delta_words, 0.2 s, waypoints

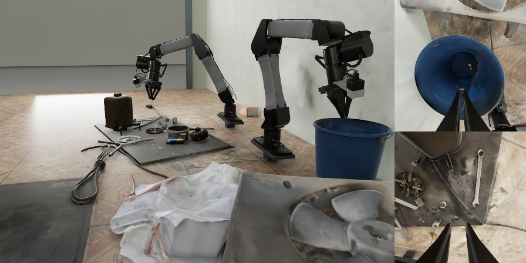R -251 266 1652, -14 99 -8, -51 0 86, 28. L 432 191 876, 18 96 -23, -98 18 -3, 7. Camera 410, 0 27 96, 100 0 0

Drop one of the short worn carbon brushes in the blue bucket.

R right 0 open 1 L right 3 up 16 near 9 tipnear 3 tipright 2 close 4
